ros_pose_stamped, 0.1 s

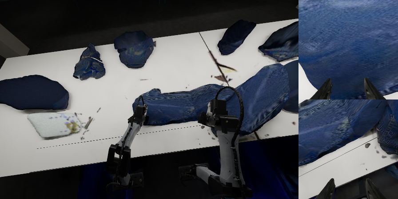R 288 -299 259, 32 -8 -94, -46 -88 -9, 49. L 425 70 54, 41 -16 -90, -41 -91 -2, 53. Camera 119 14 967, 45 -1 -89, -13 -99 -6
right_pose: {position: {x: 0.2883, y: -0.2991, z: 0.2591}, orientation: {x: -0.956, y: 0.240, z: -0.169, w: 0.002}}
right_gripper: {position: 0.0488}
left_pose: {position: {x: 0.4252, y: 0.0703, z: 0.0540}, orientation: {x: 0.952, y: -0.206, z: 0.222, w: 0.038}}
left_gripper: {position: 0.0535}

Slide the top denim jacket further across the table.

right_pose: {position: {x: 0.2884, y: -0.2988, z: 0.2588}, orientation: {x: -0.956, y: 0.241, z: -0.168, w: 0.002}}
right_gripper: {position: 0.0496}
left_pose: {position: {x: 0.4252, y: 0.0743, z: 0.0393}, orientation: {x: 0.954, y: -0.202, z: 0.221, w: 0.027}}
left_gripper: {position: 0.0547}
